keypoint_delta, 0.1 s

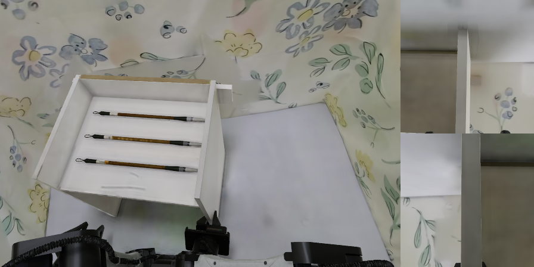R -59 734 143, 12 56 82, -99 0 14, 10. L -386 753 120, 17 53 83, -98 2 19, 46. Camera 853, -11 88 46, 99 12 0

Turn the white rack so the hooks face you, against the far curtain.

R501501500516499498482499503 L500500500504500499496500501
